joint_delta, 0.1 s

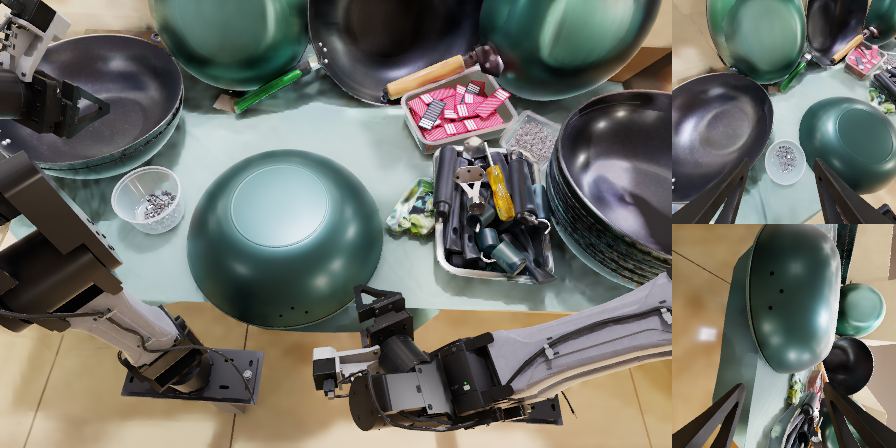R joints 104 52 14 -22 56 -27, 89 -32 77, 73 47 -50, 49 15 86, 84. L joints 46 88 95 -77 45 63, 303 375 285, 66 -32 -68, -43 -90 1, 69. Camera -123 -7 711, 50 4 -86, 6 -100 -1

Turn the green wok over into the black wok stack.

R524651444835567331501 L504502501499500497501
